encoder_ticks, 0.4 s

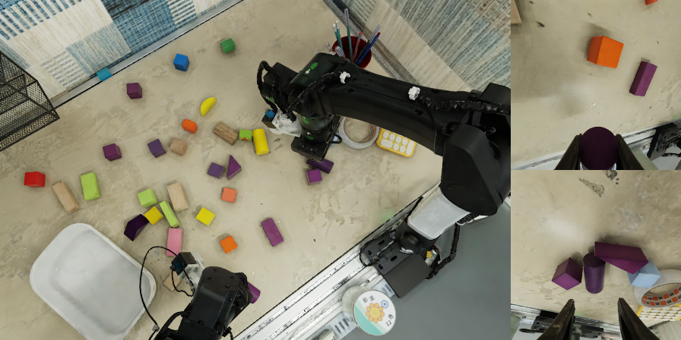R joints 15 102 73 -73 3 -13, 264 -244 80, -19 -10 -98, 47 -88 0, 42. L joints -58 71 39 -32 5 -70, 134 57 80, 14 -43 -89, 16 -88 45, 30. Camera 151 1 762, 22 -15 -96, -57 -82 0
2221,3203,2882,1220,2079,1898,42,1387,2852,2489,1689,2111,1250,30

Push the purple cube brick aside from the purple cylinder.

2221,3203,2882,1220,2079,1898,41,1386,2768,2398,1862,2109,1466,27
